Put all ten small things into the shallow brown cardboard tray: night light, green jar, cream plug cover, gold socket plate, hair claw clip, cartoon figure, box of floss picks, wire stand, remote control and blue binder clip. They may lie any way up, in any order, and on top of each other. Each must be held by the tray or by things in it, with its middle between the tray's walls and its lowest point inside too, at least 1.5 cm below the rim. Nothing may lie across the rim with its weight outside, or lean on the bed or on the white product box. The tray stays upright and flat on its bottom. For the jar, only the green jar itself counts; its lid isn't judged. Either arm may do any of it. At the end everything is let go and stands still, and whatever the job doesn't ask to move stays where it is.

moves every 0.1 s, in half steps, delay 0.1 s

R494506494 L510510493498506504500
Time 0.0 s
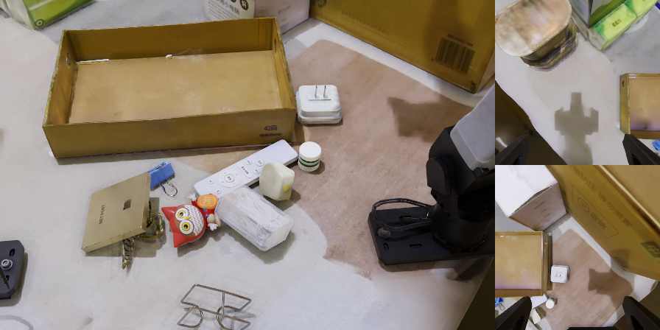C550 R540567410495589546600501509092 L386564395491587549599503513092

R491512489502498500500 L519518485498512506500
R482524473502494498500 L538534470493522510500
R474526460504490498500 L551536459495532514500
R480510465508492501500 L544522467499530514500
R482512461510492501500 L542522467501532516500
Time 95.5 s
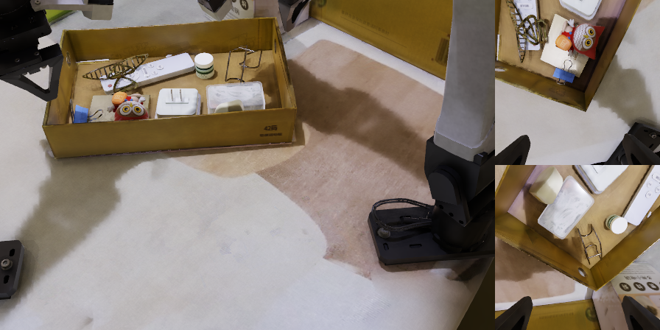C550 R502606410494599511428488568091 L435605378505599513544509410091

R501492492 L500494498
R496500496
R496502498
R496500500
R496500502
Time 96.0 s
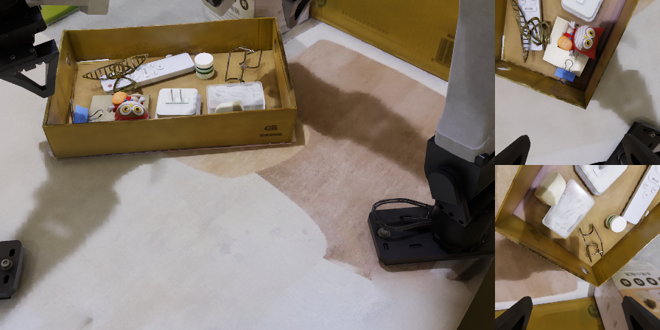C550 R502605409494599510429488569091 L435604378506599514544510411091

hold
hold
hold
hold
hold
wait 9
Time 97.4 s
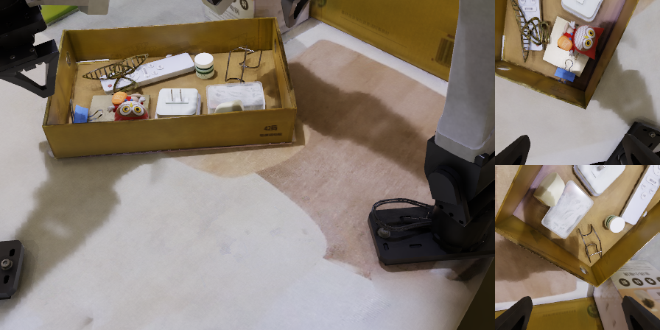C550 R502605409493599511429488569091 L435604378506599514544510411091

hold
hold
hold
hold
hold
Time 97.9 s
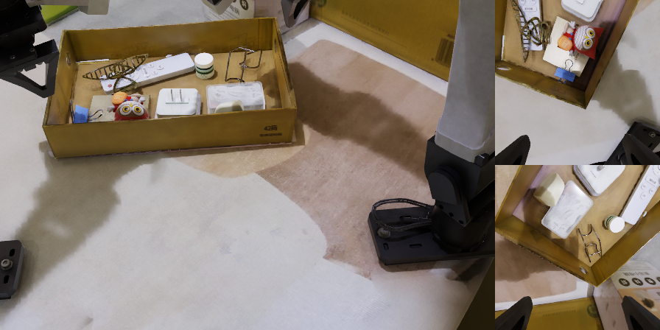C550 R502605409493599511429488569091 L435604378506599514544510411091

done
